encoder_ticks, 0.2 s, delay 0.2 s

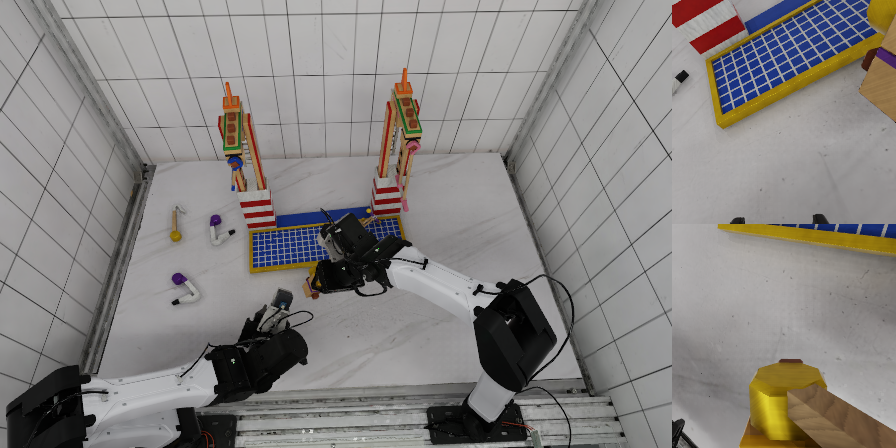R joints 41 99 73 -34 -20 31, 283 17 114, 12 56 -82, 30 -81 -51, 31. L joints -66 67 28 -15 -51 -24, 223 125 104, 86 -3 -51, -23 -91 -33, 28. Camera -99 -2 933, 55 -2 -83, -4 -100 0
2517,3175,2876,1662,1823,2401,31,1299,2810,2370,1876,1466,1775,28

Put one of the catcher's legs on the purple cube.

2484,3092,2738,1874,1683,2327,0,1480,2851,2465,1820,1615,1841,34
